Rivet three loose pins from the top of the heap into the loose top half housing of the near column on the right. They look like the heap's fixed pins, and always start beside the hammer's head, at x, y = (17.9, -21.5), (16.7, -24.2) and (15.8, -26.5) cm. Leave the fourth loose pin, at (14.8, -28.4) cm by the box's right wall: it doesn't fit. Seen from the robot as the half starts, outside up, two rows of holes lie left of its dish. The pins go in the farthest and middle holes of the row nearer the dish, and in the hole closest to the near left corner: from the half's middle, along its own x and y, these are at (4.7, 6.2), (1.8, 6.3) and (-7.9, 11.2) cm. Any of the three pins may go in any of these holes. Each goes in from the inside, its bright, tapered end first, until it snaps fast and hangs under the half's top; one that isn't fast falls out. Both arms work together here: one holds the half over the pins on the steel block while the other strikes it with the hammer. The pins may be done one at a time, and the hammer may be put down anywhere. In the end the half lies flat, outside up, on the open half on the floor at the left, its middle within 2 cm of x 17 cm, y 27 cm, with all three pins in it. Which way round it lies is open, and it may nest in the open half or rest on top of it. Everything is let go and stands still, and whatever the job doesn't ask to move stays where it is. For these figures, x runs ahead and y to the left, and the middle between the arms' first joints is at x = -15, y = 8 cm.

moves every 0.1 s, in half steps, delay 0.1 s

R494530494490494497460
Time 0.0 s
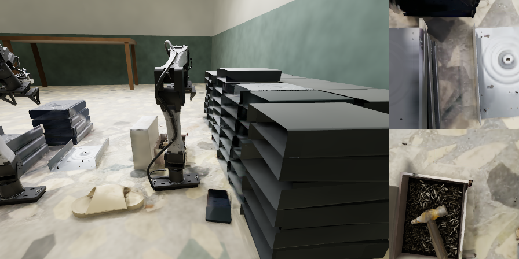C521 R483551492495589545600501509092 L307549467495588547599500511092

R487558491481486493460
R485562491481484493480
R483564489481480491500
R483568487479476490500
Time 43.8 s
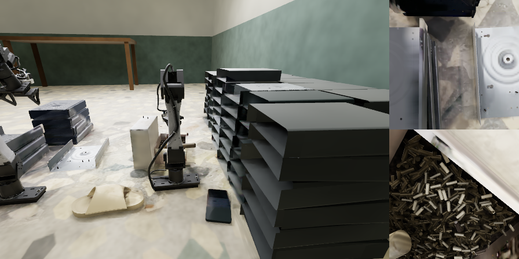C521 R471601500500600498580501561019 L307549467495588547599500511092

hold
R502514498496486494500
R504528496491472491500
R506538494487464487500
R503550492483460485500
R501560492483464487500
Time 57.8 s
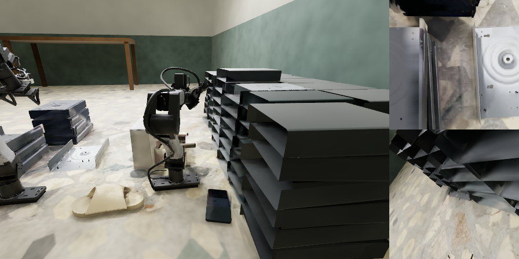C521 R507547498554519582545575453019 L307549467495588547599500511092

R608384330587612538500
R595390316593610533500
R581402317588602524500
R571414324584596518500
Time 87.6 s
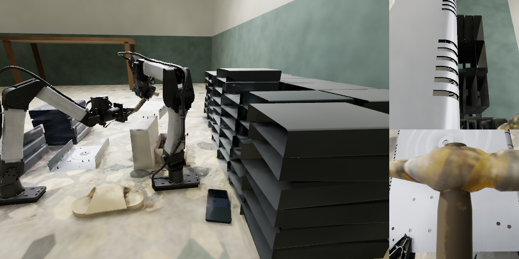C521 R435551502487567573594532487024 L414565509551502586500400502003

L487490483504496498497
L489498485
L489502485
L489498489
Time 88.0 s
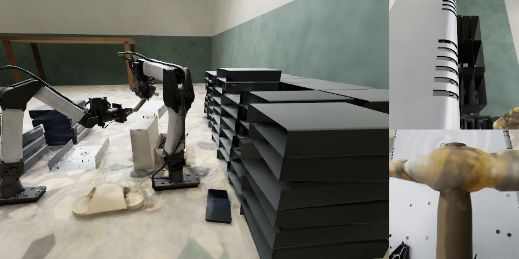C521 R435551502487567573594532487024 L413566506551501586500400502003

L489500493
L492498495
L492498495
L492500497
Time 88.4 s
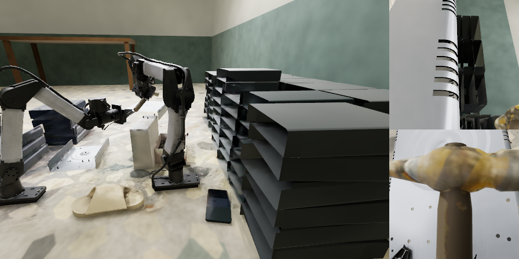C521 R435551502487567573594532487024 L413566506551500586499400501003

L492500497
L494500496
L494498496
L494498496
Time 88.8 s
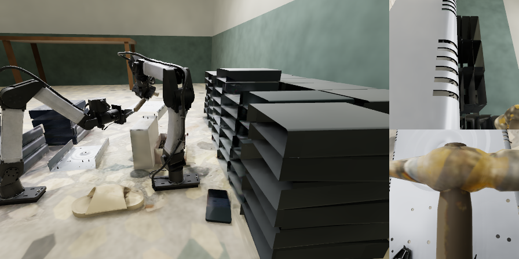C521 R435551502487568573594532487024 L413567506550501586499400501003

L494498498
L496494498
L496492500
L498492500
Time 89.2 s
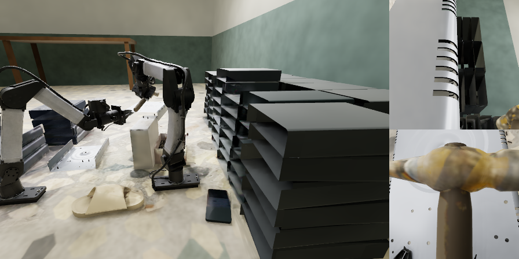C521 R435551502487568573594532487024 L412567505550501587499400501003

L498496500
hold
hold
hold
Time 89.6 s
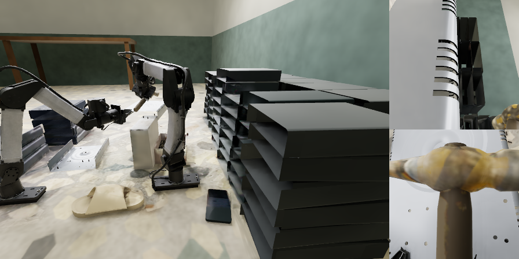C521 R435551502487568573594532487024 L412567505550500587499400500003

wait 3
L498504500
L498506500
L498508500
L500508500
L500510502
L500512502
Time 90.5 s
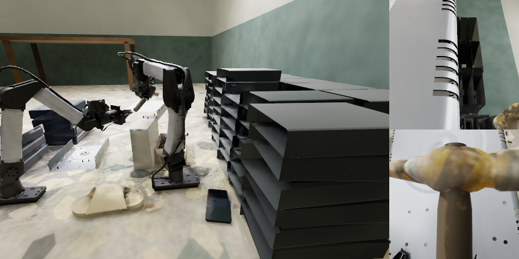C521 R435551502487568573594532487024 L412567505550499587499400500003

L500516502
L500520502
L502522502
L502524504
